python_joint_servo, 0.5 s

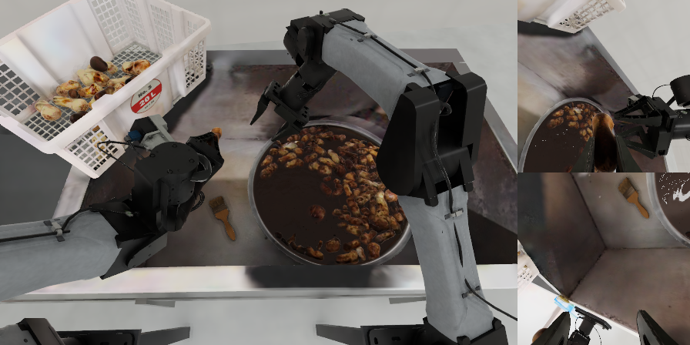R joints 20 147 134 -77 -38 40, 425 -31 62, -21 57 -79, -39 -79 -47, 59. L joints -43 90 33 34 -27 -68, 353 79 121, 91 -22 -34, 16 -59 79, 19. Camera 56 -4 552, 47 -2 -88, -2 -100 1
right.servo_j([0.353, 2.559, 2.337, -1.352, -0.656, 0.697])
right.gripper.move(0.059)
left.servo_j([-0.750, 1.576, 0.574, 0.602, -0.477, -1.193])
left.gripper.move(0.019)

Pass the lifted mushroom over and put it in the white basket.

right.servo_j([0.286, 2.496, 2.189, -1.326, -0.653, 0.598])
right.gripper.move(0.060)
left.servo_j([-0.565, 1.429, 0.737, 0.241, -0.301, -1.189])
left.gripper.move(0.018)
